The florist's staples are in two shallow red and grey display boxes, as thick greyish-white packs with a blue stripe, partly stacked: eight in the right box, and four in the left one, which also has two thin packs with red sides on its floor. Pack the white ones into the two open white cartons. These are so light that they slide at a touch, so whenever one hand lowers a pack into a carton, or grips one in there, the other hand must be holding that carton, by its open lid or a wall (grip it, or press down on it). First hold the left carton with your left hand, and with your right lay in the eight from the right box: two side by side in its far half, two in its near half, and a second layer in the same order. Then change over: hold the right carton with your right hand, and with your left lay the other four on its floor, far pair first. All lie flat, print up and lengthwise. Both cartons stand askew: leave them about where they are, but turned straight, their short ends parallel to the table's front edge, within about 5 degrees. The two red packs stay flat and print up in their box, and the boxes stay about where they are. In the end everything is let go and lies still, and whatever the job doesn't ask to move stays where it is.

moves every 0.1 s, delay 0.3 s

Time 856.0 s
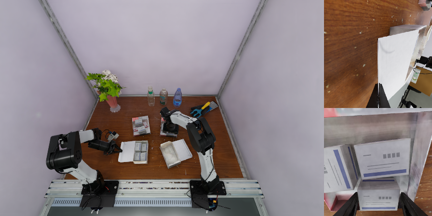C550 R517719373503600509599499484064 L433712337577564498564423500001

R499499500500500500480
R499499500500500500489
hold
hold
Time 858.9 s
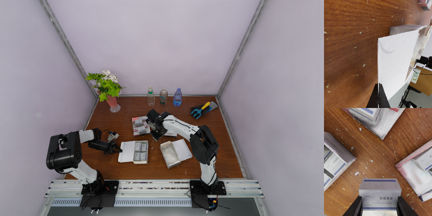C550 R491701357485598512565501576047 L433712337577564498564423500001

R465492484505470504490
R466495485504472504490
R474497488503478503490
R477498490503479503490
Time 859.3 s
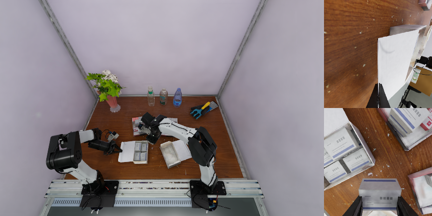C550 R482700351480597510541499591048 L433712337577564498564423500001

R479497492503479503490
R481496493502481504490
R482498493502484504490
R485499494501487503490
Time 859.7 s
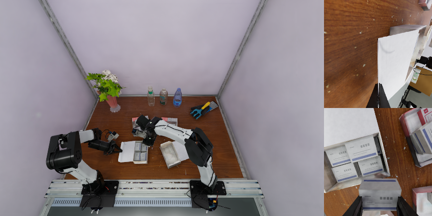C550 R476701348479597508522497598048 L433712337577564498564423500001

R484500494501488503490
R484501495501489503490
R485500494501490503490
R485500494502490504490
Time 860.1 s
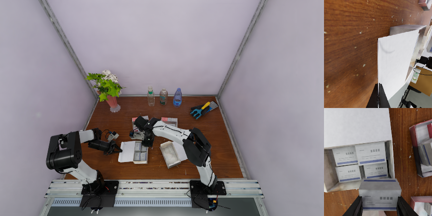C550 R474702346477597506511497599048 L433712337577564498564423500001

R486498496501492504490
R488496497501494504490
R491497498500496503490
R492496499501497503490
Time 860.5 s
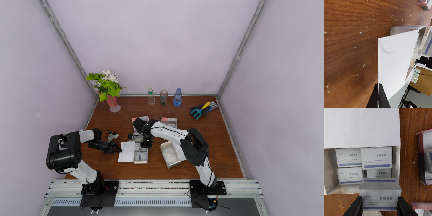C550 R472703345477597505504496600048 L433712337577564498564423500001

R491496499501497504490
R492495499501497504490
R493496499500497503490
R495497499
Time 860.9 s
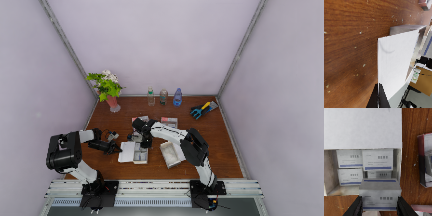C550 R471703345477597505502496600048 L433712337577564498564423500001

R497497499
hold
hold
hold
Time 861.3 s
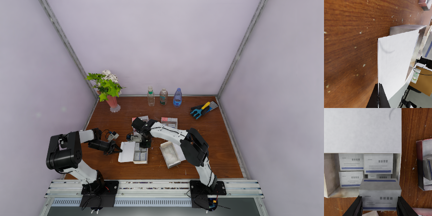C550 R469703345474597504500495600048 L433712337577564498564423500001

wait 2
R501504500500501499508
R501507501500501498500
R502510501
R502511501499501497500
